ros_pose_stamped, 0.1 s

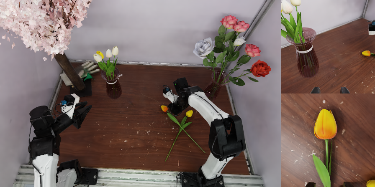R 352 -178 91, 16 13 -98, 63 -78 0, 29. L 250 245 291, 78 -57 -26, -59 -81 0, 25. Camera -91 4 959, 53 1 -85, 4 -100 1
right_pose: {position: {x: 0.3520, y: -0.1777, z: 0.0907}, orientation: {x: -0.938, y: -0.332, z: -0.097, w: 0.036}}
right_gripper: {position: 0.0285}
left_pose: {position: {x: 0.2498, y: 0.2448, z: 0.2908}, orientation: {x: 0.754, y: -0.246, z: 0.580, w: 0.189}}
left_gripper: {position: 0.0251}

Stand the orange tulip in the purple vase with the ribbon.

right_pose: {position: {x: 0.3575, y: -0.1712, z: 0.0738}, orientation: {x: -0.940, y: -0.338, z: -0.043, w: 0.017}}
right_gripper: {position: 0.0289}
left_pose: {position: {x: 0.2516, y: 0.2454, z: 0.2881}, orientation: {x: 0.756, y: -0.243, z: 0.577, w: 0.191}}
left_gripper: {position: 0.0260}
